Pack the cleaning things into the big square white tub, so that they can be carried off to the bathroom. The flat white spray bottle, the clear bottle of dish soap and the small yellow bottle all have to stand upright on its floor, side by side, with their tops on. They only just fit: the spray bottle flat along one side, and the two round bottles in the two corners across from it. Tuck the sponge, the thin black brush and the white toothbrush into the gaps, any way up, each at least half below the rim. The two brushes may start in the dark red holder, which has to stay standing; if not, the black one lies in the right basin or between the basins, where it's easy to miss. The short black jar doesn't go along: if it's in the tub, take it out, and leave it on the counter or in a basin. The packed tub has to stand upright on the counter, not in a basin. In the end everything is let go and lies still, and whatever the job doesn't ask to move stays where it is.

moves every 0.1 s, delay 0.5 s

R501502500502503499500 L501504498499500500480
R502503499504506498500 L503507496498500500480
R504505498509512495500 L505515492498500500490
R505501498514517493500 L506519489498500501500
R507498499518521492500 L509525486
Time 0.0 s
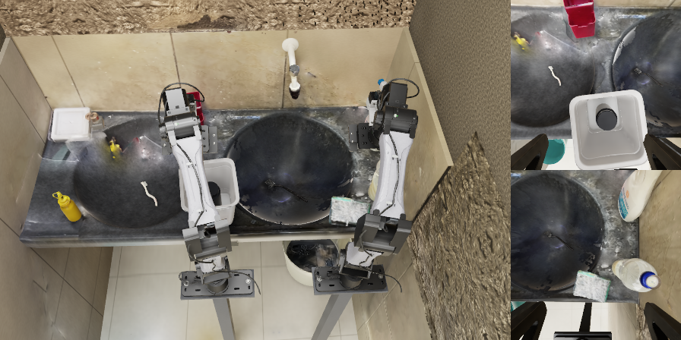C557 R577745431498590544600500504092 L459743428499588547600499504092

R511496503520523492500 L510526485502499502500
R513498505521525492500 L509529485502499502500
R513498506521525492500 L508529488503498502500
R512493506517520494500 L504518495504498502500
R513491506518521494500 L503520496504498502500
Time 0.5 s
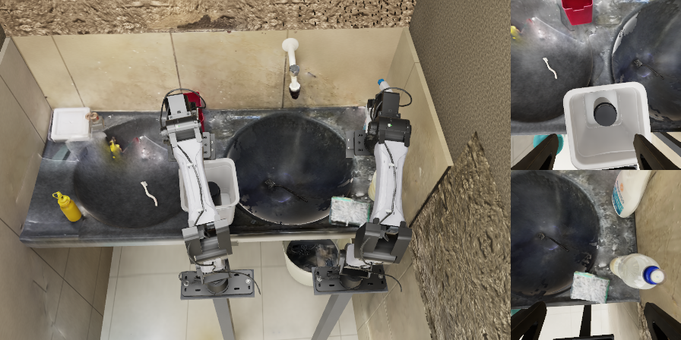C557 R576750428508588548600494494092 L461752424501591541600498503073

R514492505519522493500 L504522496505498502500
R511494502516518495500 L504519496503498502500
R512493501517519494500 L503516496504498502500
R513491502519520494500 L501513500505498502500
R510493500516517495500 L501513498504498501500
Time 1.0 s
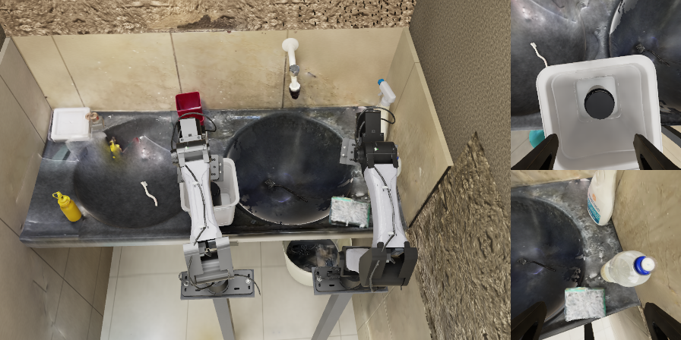C557 R579753428528577557595487471092 L464765418501592538600498503073

R512493499518520494500 L501510499503499501500
R513493499519522494500 L501507500504499502500
R511493498516518495500 L501505501503499502500
R513493497518519494500 L500500501503499501500
R513493497519520493500 L499496503504499501500
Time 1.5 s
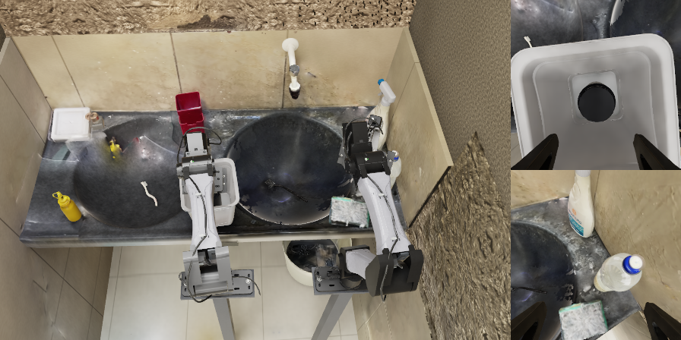C557 R580757428544567560587484454092 L466776414500593537600499504073

R510495497516517494500 L499496502503499501500
R511493497516518495500 L499497501503499501500
R511495497516519494500 L499497500
R509499497514518494500 L499498500
R509500495514517493500
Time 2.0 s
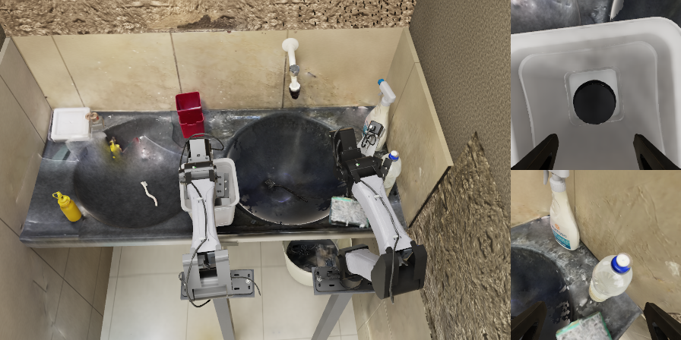C557 R582758428559555559576486437092 L467778414500592538600499503073

R510498494515517493500
R508496494512513494500
R506495496509509496500
R505494495506506496500
R505495495503504496500
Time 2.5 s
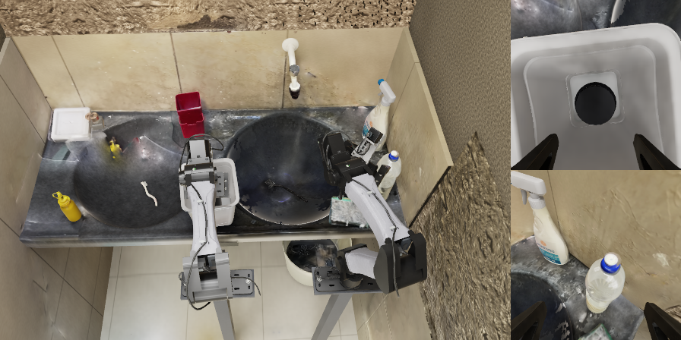C557 R584759428572543554563491423092 L467778414499591540600499504073

R504496496502503496500
R503497496501502496500
R502498496500502497500
R502499497
R502499498
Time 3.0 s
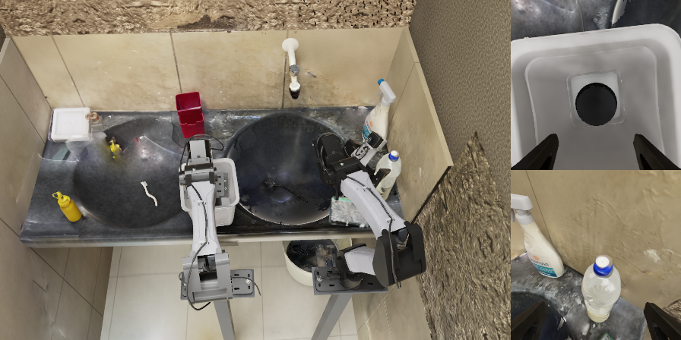C557 R585759427578537551556497417092 L466778414498591540600500504073

hold
hold
hold
hold
hold
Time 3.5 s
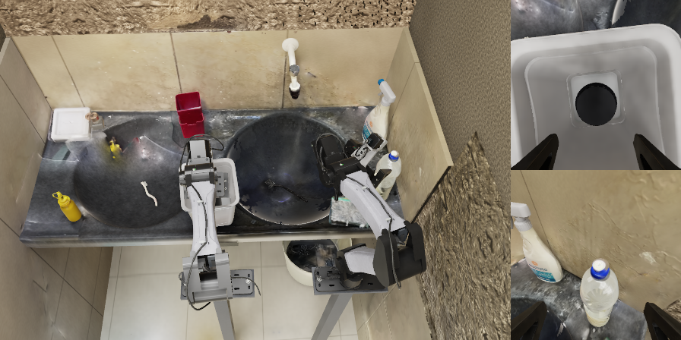C557 R586758427580534550554498416092 L466778414498591540600500504073

hold
hold
L500507503
L500515506
L500523510499499500500
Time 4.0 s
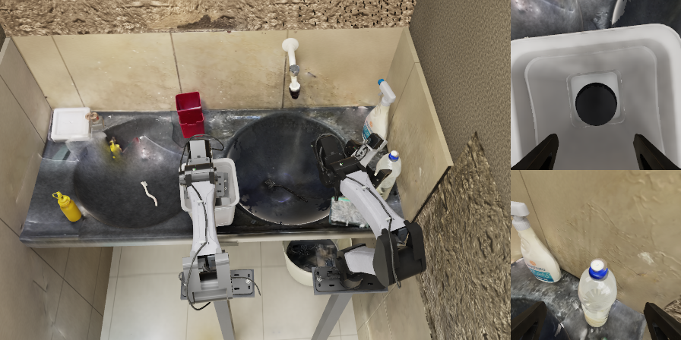C557 R586758426580534550554497416092 L466778414498591540600500504073

L500524513
L499523515
L498520514
L498514512
L498511511
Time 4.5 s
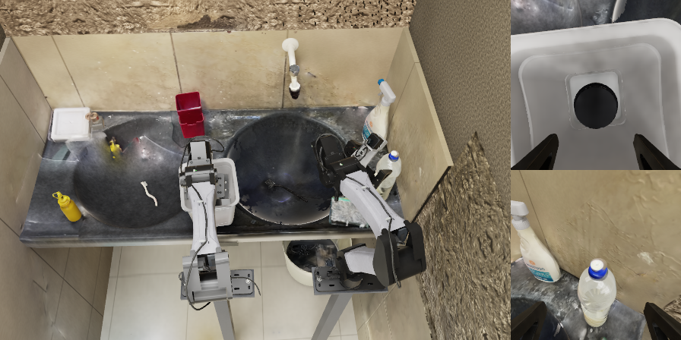C557 R586759426580534549554496416092 L467782414499592540600500504073

L498510510
L498511508
L499511507
L499511507
L499511507
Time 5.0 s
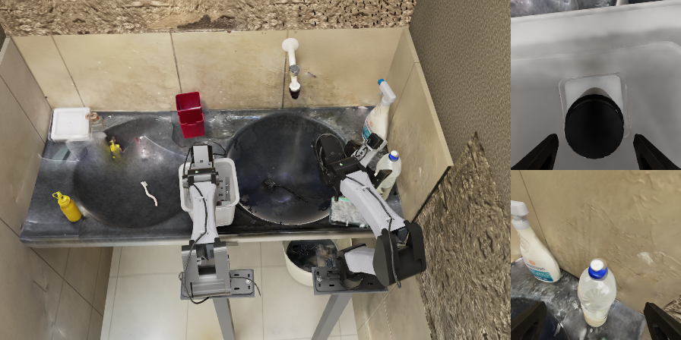C557 R586759426580534549554496416092 L467789418499592540600500505073

L499509505
L499507504
L499504503
L499504502
L499505501
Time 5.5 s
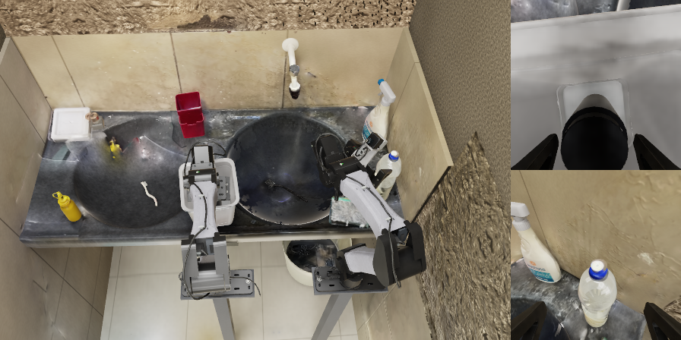C557 R586758427580534550554497416092 L467792419498591541600500505073

L499505500
L499504500
L499502500
hold
L500500500499499500494
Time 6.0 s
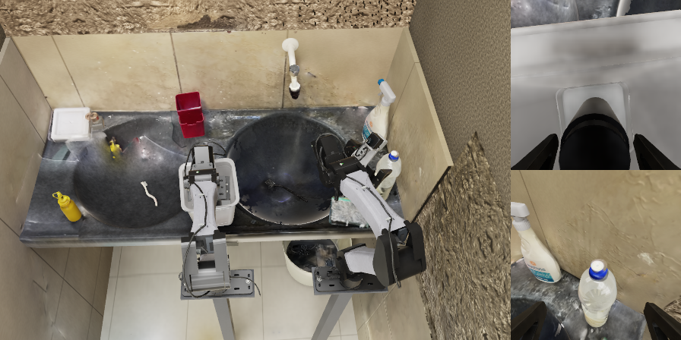C557 R586758427580534550554497416092 L466793421498591541600500505073

L500500500499499500494
L500499500500500500488
L500499500500500500488
L500498500500500500488
L500498500500500500488
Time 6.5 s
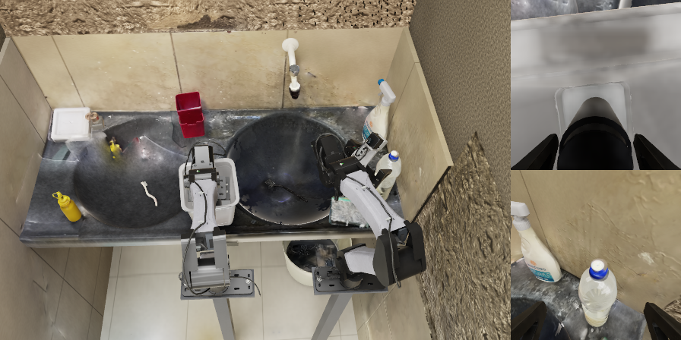C557 R586758427580534550554497416092 L466794421498592540600500505070

L500498500500500500494
L500498500500500500494
L500498500500500500494
L500498500500500500504
hold
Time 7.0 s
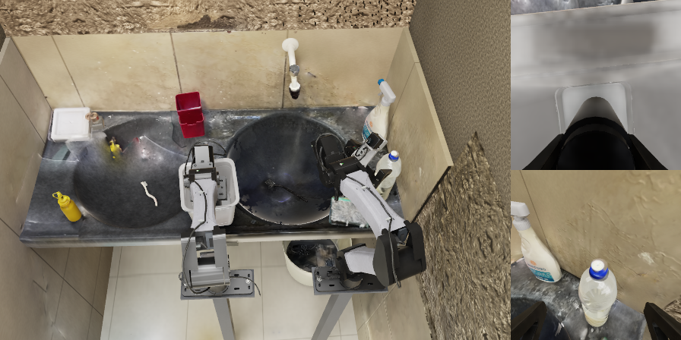C557 R586758427580534550554497416092 L466794421498592539600500506058

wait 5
L500490500
L500482501
L500463502
L500450502
L500439499
L501437495
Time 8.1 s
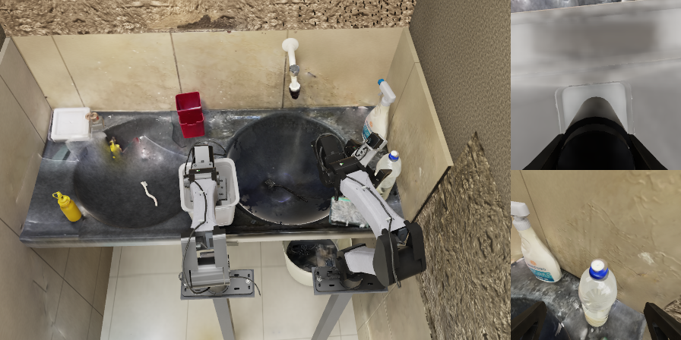C557 R586758427580534550554497416092 L466794420498592538600500506058

L501439491496500500500
L501442490494500500500
L500449489493500499500
L500454490493500499500
L501469499493501499500
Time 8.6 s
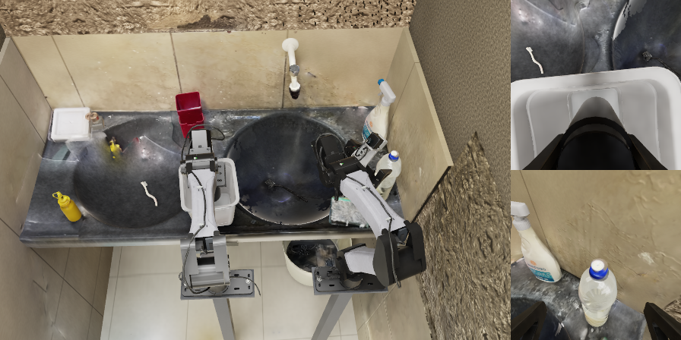C557 R586758427580534550554497416092 L466771423497590544600500506058

L502480508494501499500
L502493521494501499500
L502499531496500500500
L502503539
L502505541
